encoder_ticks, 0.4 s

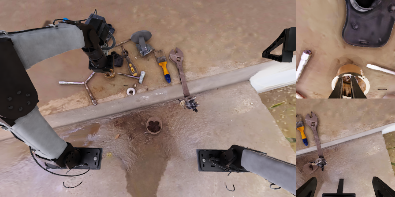R joints -13 77 98 -85 -6 -11, 273 -345 531, 45 1 -89, -1 -100 -1, 90. L joints -14 114 84 -52 -1 -16, 387 207 272, 12 -1 -99, 4 -100 1, 14. Camera 44 2 786, 37 1 -93, 2 -100 -1
1899,2927,3161,1086,1975,1920,90,1887,3349,2999,1451,2033,1862,14

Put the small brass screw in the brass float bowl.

1899,2927,3161,1086,1975,1920,91,1880,3305,3040,1406,2026,1869,15
